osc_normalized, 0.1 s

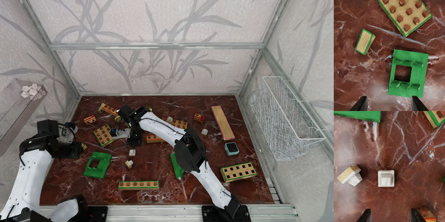R 305 117 106, 1 29 -96, 100 1 1, 43. L 230 355 171, 42 0 -91, 0 -100 0, 49. Camera -130 -57 876, 64 0 -77, 0 -100 -1

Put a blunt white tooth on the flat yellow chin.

[0.000, 0.000, 0.000, 0.002, -0.003, -0.001, 0.09, 0.000, 0.000, 0.000, 0.000, 0.000, 0.000, -0.06]
